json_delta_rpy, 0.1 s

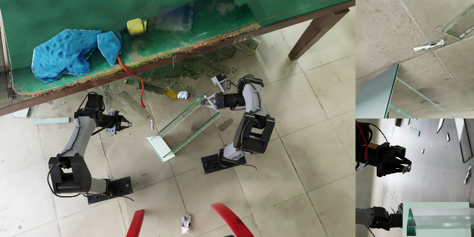R 257 -230 253, 25 92 -30, 14 -34 -93, 6. L 272 131 150, -8 -55 -83, 93 -33 13, 21. Camera -1 -48 1160, 23 -6 -97, -24 -97 0

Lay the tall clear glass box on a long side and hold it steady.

{"right": {"position": {"x": -0.8, "y": 2.7, "z": -10.7}, "rotation": {"roll": 1.1, "pitch": 1.0, "yaw": -0.2}, "grip": 0.00}, "left": {"grip": 0.19}}
